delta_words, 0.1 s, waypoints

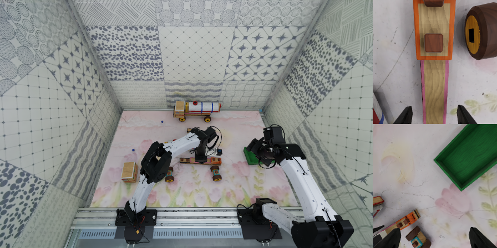R 355 697 374, -2 89 46, 75 31 -58, 75. L 96 833 409, 14 99 2, -5 2 -100, 50. Camera 894, 0 78 63, 100 0 0

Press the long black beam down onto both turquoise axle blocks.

R away 1 tipaway 0 open 1 L right 6 down 6 tipnear 1 tipright 2 close 1
